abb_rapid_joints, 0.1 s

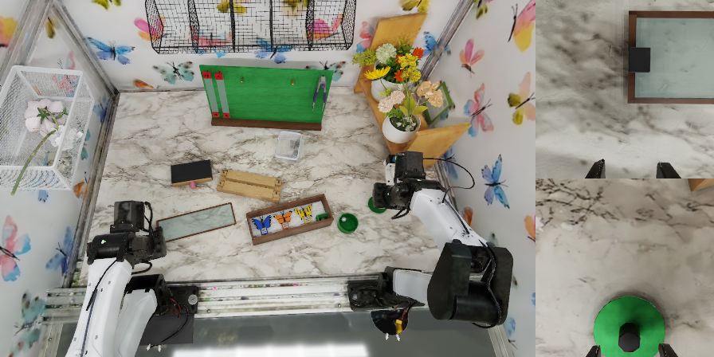R joints -10 75 40 -35 0 0, 266 -333 52, 34 -3 -94, -12 -99 0, 38. L joints 3 42 30 -63 -2 -10, 132 324 66, 25 6 -97, 24 -97 0, 33. Camera -91 16 901, 45 -1 -89, -3 -100 0
T_ROB_R: MoveAbsJ [-9.5,74.6,40.1,-35.1,0.1,0.4], vmax, fine, tool0;
T_ROB_R: g_MoveTo 37.6;
T_ROB_L: MoveAbsJ [2.9,41.9,29.6,-63.3,-2.3,-9.7], vmax, fine, tool0;
T_ROB_L: g_MoveTo 33.3;

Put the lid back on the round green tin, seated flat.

T_ROB_R: MoveAbsJ [-9.8,76.5,37.2,-30.7,0.0,0.3], vmax, fine, tool0;
T_ROB_R: g_MoveTo 38.0;
T_ROB_L: g_MoveTo 34.0;
